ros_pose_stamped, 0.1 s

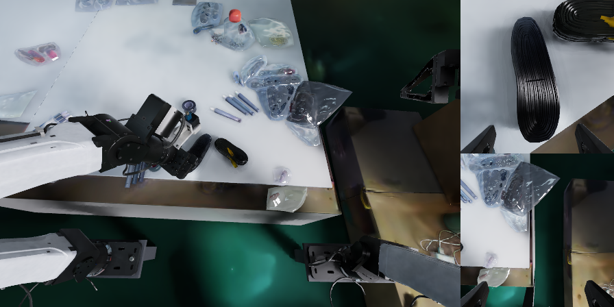R 270 -352 315, 47 1 -88, 0 -100 -1, 95. L 254 124 62, 30 -23 -92, -60 -80 0, 77. Camera 33 -5 548, 44 -1 -90, 2 -100 2
right_pose: {position: {x: 0.2698, y: -0.3522, z: 0.3154}, orientation: {x: -0.970, y: 0.000, z: -0.243, w: 0.005}}
right_gripper: {position: 0.0946}
left_pose: {position: {x: 0.2544, y: 0.1238, z: 0.0616}, orientation: {x: 0.930, y: -0.312, z: 0.183, w: 0.063}}
left_gripper: {position: 0.0771}

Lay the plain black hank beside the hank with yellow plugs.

left_pose: {position: {x: 0.2671, y: 0.1145, z: 0.0451}, orientation: {x: 0.930, y: -0.302, z: 0.198, w: 0.065}}
left_gripper: {position: 0.0763}
